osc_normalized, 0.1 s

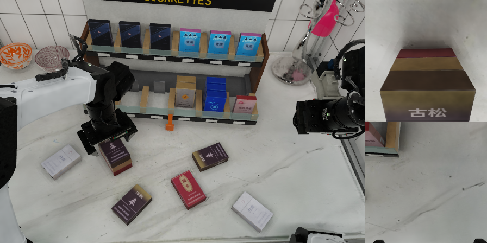R 263 -334 220, 50 -2 -86, -2 -100 1, 68. L 298 138 75, 1 -1 -100, 50 -86 1, 83. Camera -120 3 742, 59 -7 -80, -5 -100 5

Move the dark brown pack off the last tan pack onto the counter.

[0.000, 0.000, 0.000, 0.000, 0.000, 0.000, -0.48, 0.001, 0.002, -0.001, 0.000, 0.000, 0.000, -0.82]
